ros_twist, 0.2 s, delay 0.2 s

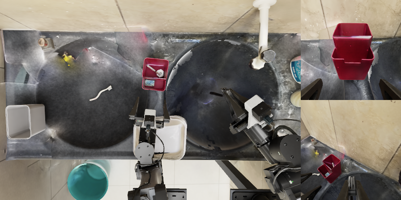R 418 15 279, 78 55 -29, 57 -82 -4, 12. L 385 223 76, 97 -10 -23, -10 -100 0, 92. Camera 436 214 873, -6 1 -100, 0 -100 -1

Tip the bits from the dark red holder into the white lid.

right_twist: {linear: {x: 0.000, y: 0.000, z: 0.000}, angular: {x: 0.00, y: 0.00, z: 0.00}}
right_gripper: {position: 0.007}
left_twist: {linear: {x: 0.075, y: -0.012, z: -0.016}, angular: {x: 0.03, y: 0.01, z: -0.03}}
left_gripper: {position: 0.092}
